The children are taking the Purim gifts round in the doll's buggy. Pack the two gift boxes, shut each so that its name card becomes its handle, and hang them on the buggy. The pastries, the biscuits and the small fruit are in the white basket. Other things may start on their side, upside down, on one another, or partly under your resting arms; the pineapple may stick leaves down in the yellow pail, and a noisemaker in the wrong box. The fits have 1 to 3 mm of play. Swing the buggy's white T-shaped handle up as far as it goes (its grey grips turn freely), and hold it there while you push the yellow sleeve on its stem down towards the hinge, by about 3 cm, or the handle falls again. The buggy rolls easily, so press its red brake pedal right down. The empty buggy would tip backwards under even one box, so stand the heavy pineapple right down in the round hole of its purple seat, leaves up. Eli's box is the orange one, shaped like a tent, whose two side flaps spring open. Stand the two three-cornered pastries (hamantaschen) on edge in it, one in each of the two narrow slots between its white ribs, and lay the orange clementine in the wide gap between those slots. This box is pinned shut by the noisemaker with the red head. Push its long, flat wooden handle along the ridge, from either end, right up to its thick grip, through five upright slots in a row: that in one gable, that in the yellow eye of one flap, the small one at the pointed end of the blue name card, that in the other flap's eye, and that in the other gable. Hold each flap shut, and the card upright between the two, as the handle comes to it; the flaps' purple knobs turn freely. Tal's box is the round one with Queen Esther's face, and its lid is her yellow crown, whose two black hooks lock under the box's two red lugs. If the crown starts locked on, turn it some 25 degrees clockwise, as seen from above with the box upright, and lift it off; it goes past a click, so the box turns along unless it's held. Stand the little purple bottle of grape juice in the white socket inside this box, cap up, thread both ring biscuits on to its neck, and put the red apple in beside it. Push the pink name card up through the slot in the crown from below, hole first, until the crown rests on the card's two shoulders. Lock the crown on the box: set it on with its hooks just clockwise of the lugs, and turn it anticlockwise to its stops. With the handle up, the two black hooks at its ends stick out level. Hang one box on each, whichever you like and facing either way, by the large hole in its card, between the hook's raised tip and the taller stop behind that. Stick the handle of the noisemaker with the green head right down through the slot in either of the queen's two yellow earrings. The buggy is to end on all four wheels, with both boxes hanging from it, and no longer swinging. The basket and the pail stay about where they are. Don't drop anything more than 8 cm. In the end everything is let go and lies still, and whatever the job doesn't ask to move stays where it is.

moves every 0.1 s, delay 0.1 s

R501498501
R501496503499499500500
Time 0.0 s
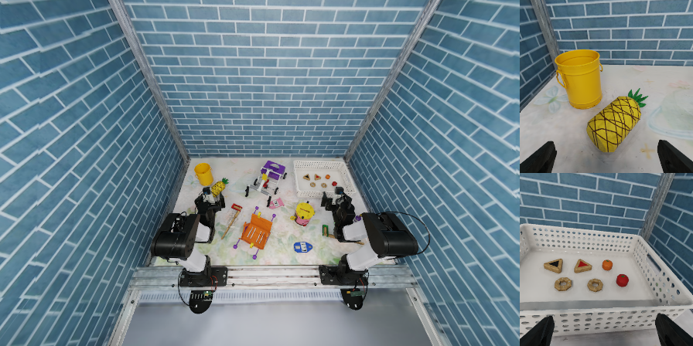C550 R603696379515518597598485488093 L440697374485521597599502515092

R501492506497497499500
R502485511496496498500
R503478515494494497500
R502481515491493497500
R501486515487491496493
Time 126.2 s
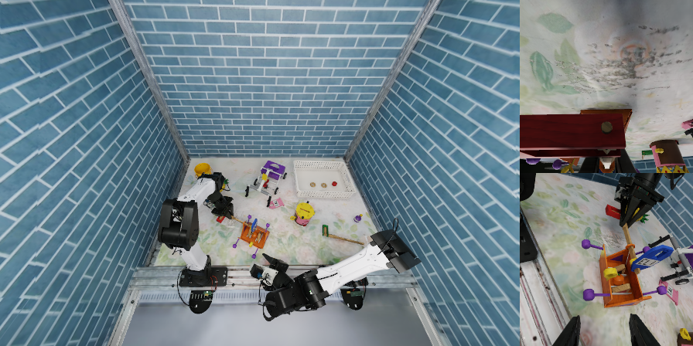C550 R504689292443547567547451574045 L468702345537591482544500590015

R510518497517508473495
R507517503517509473500
R504513510516509476494
R506508513515508479495
R507503514514506483500
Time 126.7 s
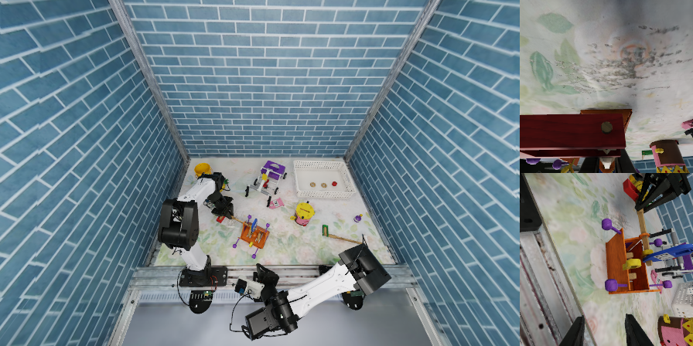C550 R500699287462553576535432564037 L468702345537591482544500590015

R507500516513505485500
R508498515512504488500
R508497513511503489500
R507496512511503489500
R505497511511503489500
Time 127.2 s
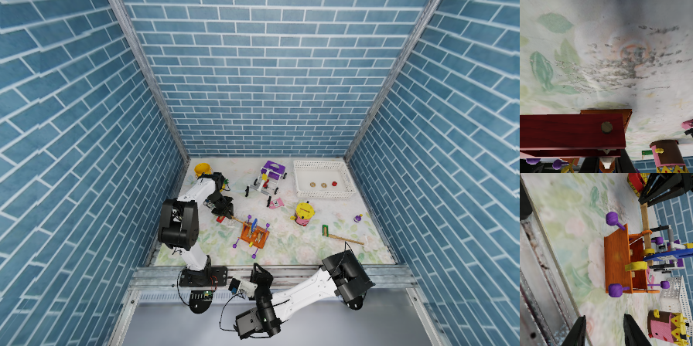C550 R498702289472552581530425559036 L468702345537591482544500590015

R504498512511503489500
R507497511510502490500
R510494510509501492500
R511492509509500493500
R510491508508500494500
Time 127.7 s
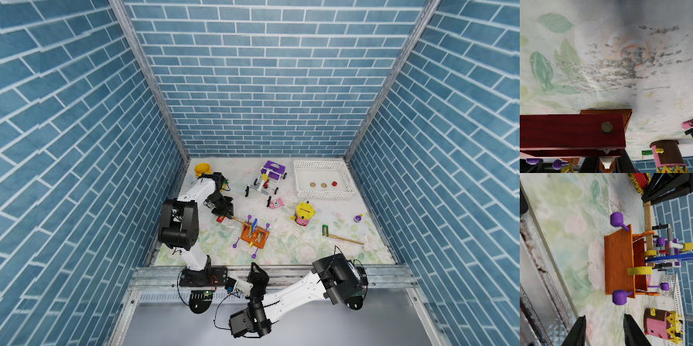C550 R496703290478551583527422556036 L468702345537591482544500590015

R509492508508500495500
R509492508508500495500
R508493507507500495500
R507495505506500495500
R505498503504500496500
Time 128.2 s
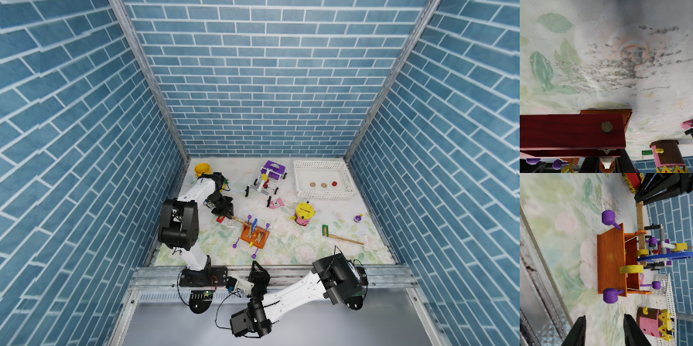C550 R498702291479548585525418552036 L468702345537591482544500590015

R503499501
hold
hold
hold
hold
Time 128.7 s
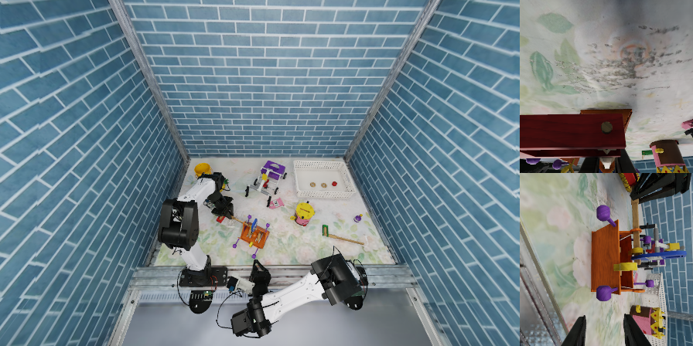C550 R499701292480545587523416549036 L468702345537591482544500590015

hold
R498504503499499501500
R496507508
R495510513
R496510516
R495507514499499501500
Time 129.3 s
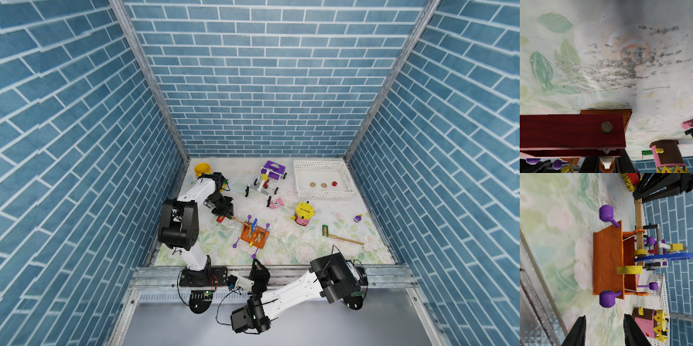C550 R498703295481546587523416549036 L468702345537591482544500590015

R495504511
R495501507499498502500
R496500507
R496499507
R496498509
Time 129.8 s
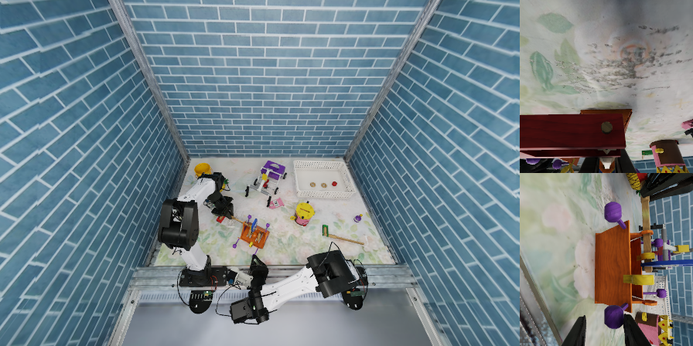C550 R497707298481546587522416550036 L468702345537591482544500590015

R496498509498499503500
R497497506498499503500
R498495503498499503500
R498494500498499503500
R498494500498499503500
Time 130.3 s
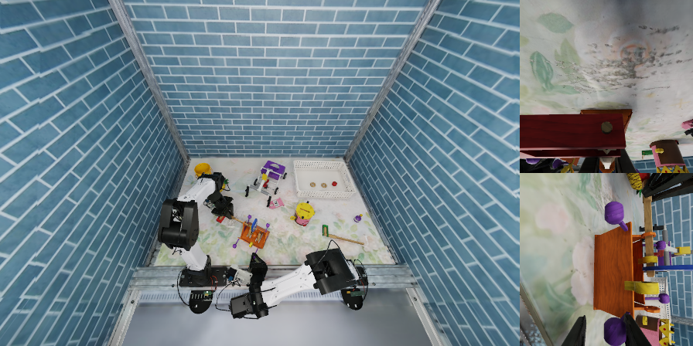C550 R496708301481546587522416549036 L468702345537591482544500590015

R499494500498499503500
R499494500498499503500
R499494500498499503500
R499496500
hold
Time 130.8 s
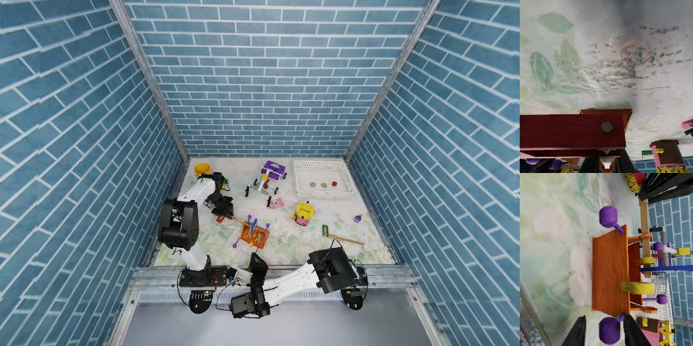C550 R496706301479546586524417550036 L468702345537591482544500590015

R500502500
R501503500
R501503500
R501502500
hold
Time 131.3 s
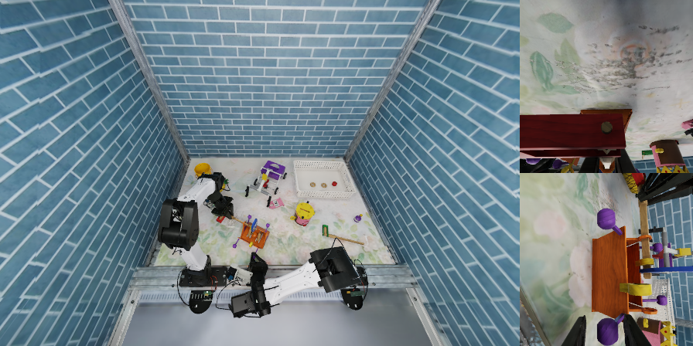C550 R496706301479547586524417551036 L468702345537591482544500590015

hold
hold
R500500500500500499474
R500500500500500499474
R500500500500500499486
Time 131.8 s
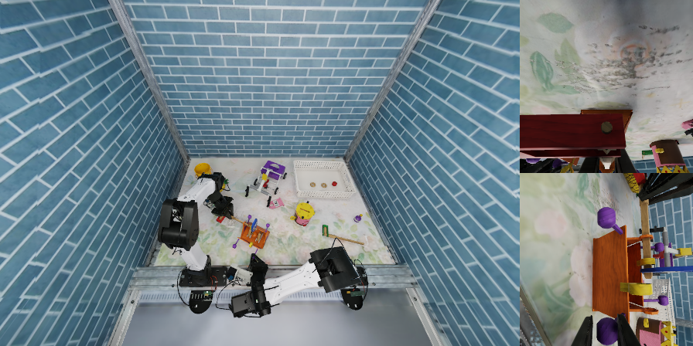C550 R496706301479547586524417551024 L468702345537591482544500590015

R500501499500500499493
R500501499500500499493
R500501499500500499493
hold
hold
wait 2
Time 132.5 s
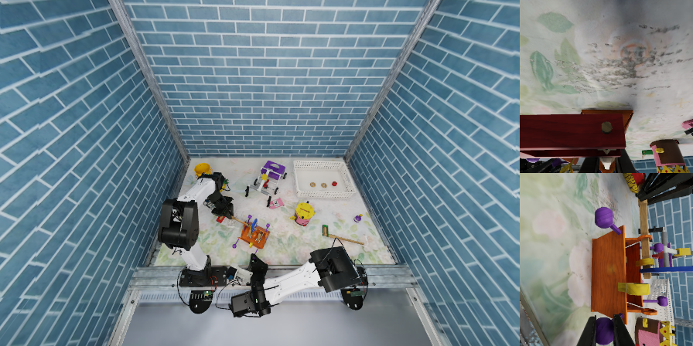C550 R496706301479547586523417551017 L468702345537591482544500590015

R500502499
R500502499
R500502499
R500502499
R500502500
R500502500
R500502500
R500502500
R500502500
R500502500
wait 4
R504496507
R507490514
R512485522
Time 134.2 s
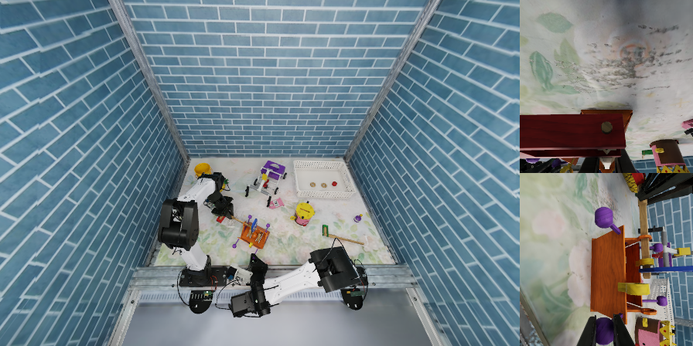C550 R496706301479546586523417551017 L468702345537591482544500590015

R515481530
R513482527
R513487526 L500499498
R511493522 L500500498
R511494521 L499500497
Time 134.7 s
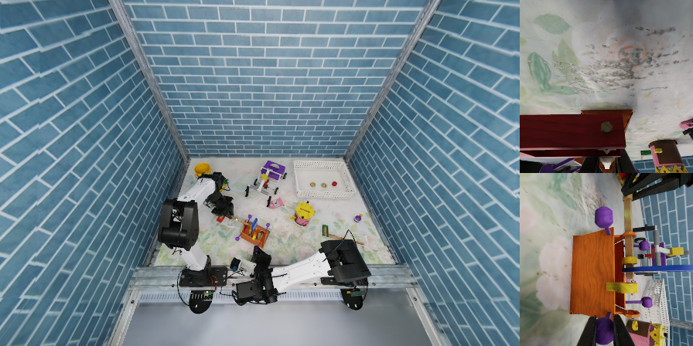C550 R500701308479546586523417550017 L468702345537591483543499590015

R510496520 L499499498
R508498515 L500500498
R507499512 L500499498
R507500511 L500500498
R507500511 L499499498
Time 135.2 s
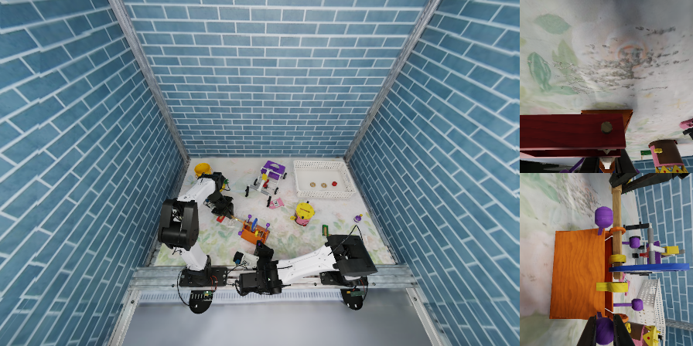C550 R502700314479545587522416549017 L468702345537591483543499590015

R507501512497500501490 L500500498
R507501511497500501490
R505501508497500502504
R503501504497500502500
R502500502497499502490
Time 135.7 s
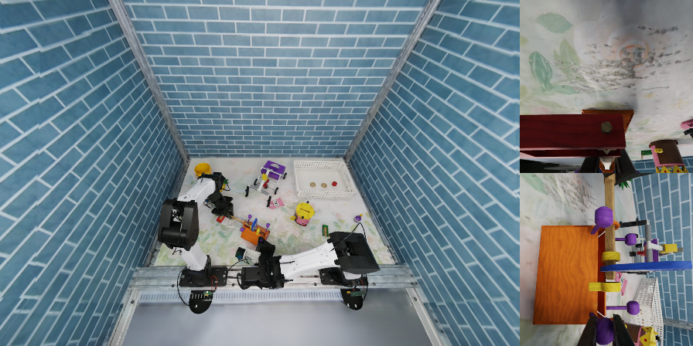C550 R504700318481544588522415548017 L468702345537591482543500590015

R502500501497499502490
R502500501497499502504
R501500500496499502500
R501500500496500502490
hold
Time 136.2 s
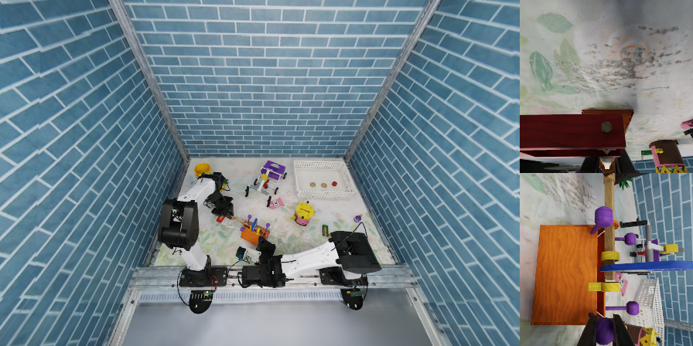C550 R504700318480545587522416549017 L468702345537591482543500590015

R501500500499500501504
hold
R501500500500500500490
hold
R501500500501501500504
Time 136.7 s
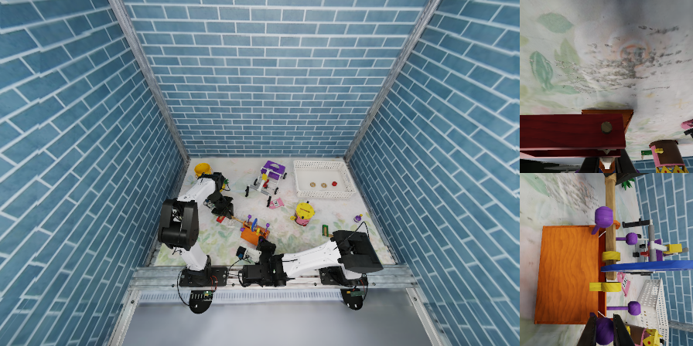C550 R504700318479547586523417551017 L468702345537591482543500590015

L502500499
R501500500500500500490 L505500498
L506500498
R500501500500500500504 L508500497
L509500496
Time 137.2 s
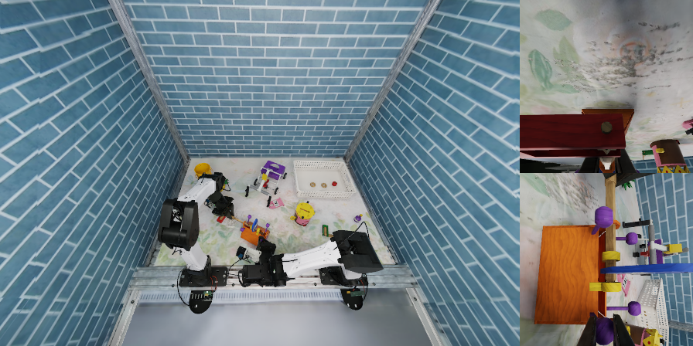C550 R504700318479547586523417551017 L469702344537591482544500590015

R501500500500500500490 L509500496
L509500496
R501501500500500500504 L511500495
L510500495
R500501500500500500490 L510500495
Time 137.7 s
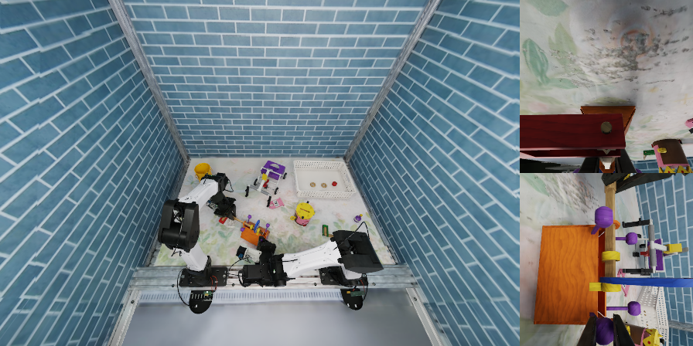C550 R504700318479546586523417551017 L472702343537591481544500590015

L510500495
R500500500500500499504 L509500496
L510500495
R500500500500500500490 L510500495
L510500495
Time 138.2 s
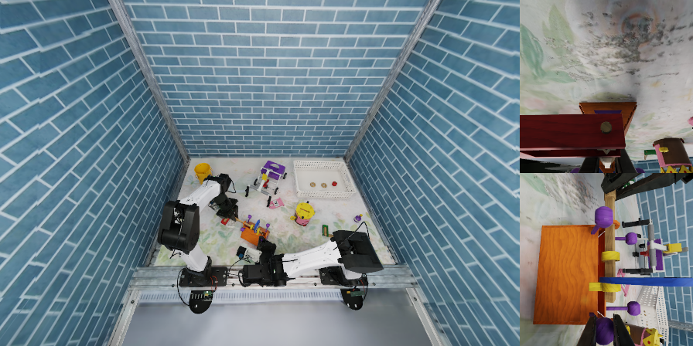C550 R504700318479546586524417550017 L475702342536591481544500590015

R499500499500500500504 L510500495
L510500495
R499500500500500500490 L510500495
L510500495
R499500499500500500504 L511500495
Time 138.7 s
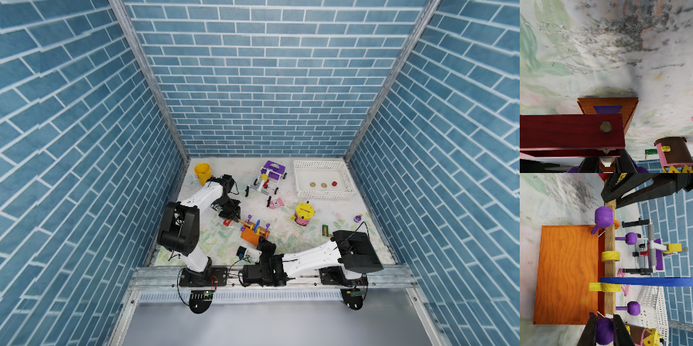C550 R504700318479546586524417550017 L478702340536591482545500590015

L510500495
R499500500500500500490 L510500495
L510500495
R499500500500500500504 L510500495
L511500495
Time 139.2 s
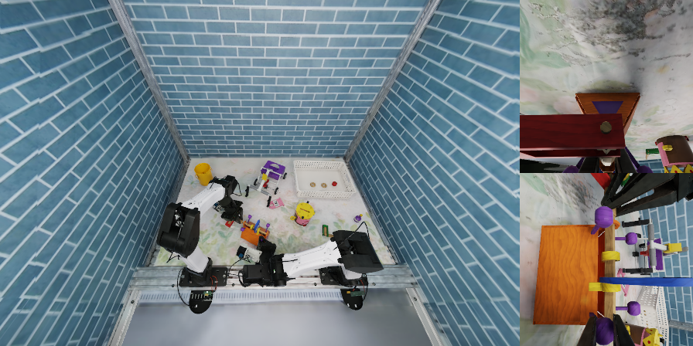C550 R504700318479546586524417550017 L480702339536591482544500590015

R499500500500500500490 L511500495
L510500495
R499500500500500500504 L508500497
L506500497
R499500500500500500490 L506500497
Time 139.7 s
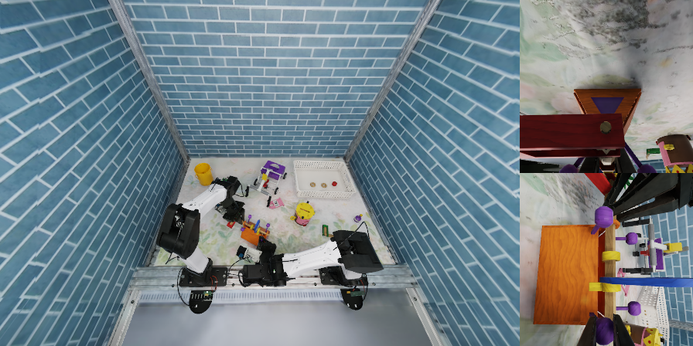C550 R504700318479547586524417551017 L482702338536592482545500590015

L506500497
R499500500500500500504 L506500497
L506500497
R499500500500500499490 L505500498
L505500498
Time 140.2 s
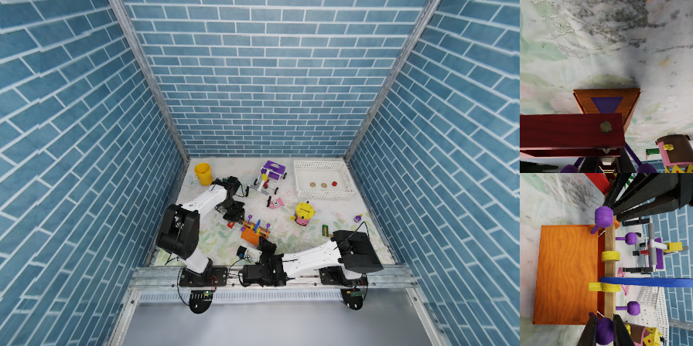C550 R505700318480547586524417551017 L482702338536592483544500590015

L505499498
L505499497
L505499497
R499500500500499500514 L505499497499499498514
R499500500500499500514 L505499497499499498507
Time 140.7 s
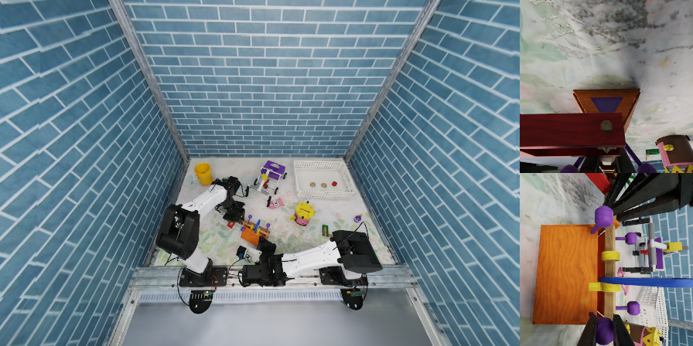C550 R505700318480547586523417551018 L482702338536592483544500590015

R500497493500499500511 L500489500
R502488488502500502500 L492477506
R507477479501501504500 L483460513502502499504
R511467472500501506500 L477446520505506500500
R520452476495502511511 L474446524508514501512
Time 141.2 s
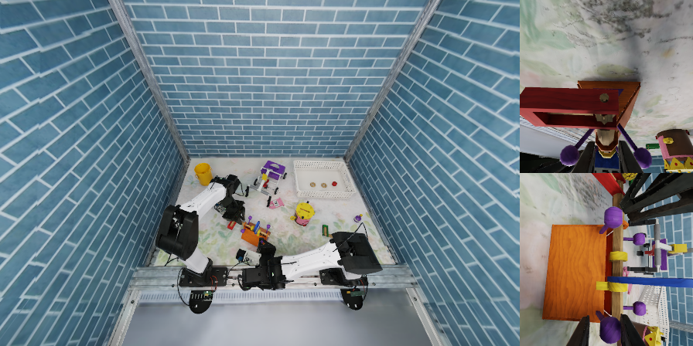C550 R504700314479550584520418554029 L482696338537591481544501590023

R528438484490503515511 L472455521509520503510
R529433502488505519512 L471475517507523506511
R525437514487506520506 L470488517507524507506
R519459517490505515500 L475497513505520507500
R516468524490505513505 L475499517507520506500
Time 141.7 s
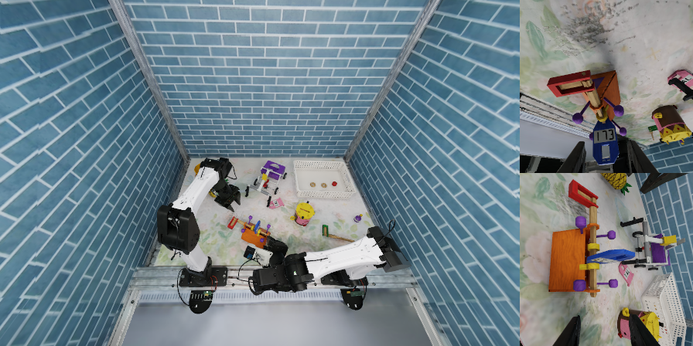C550 R511681309471558576534432565045 L476680346534593485560491579039

R512469526489503514505 L475500522509521506500
R509472523491502513500 L477500522509518505500
R507468525491502516500 L476502524510518505507
R504469527490501517500 L476503525511520506507
R502472526492501515500 L478504524510517505500
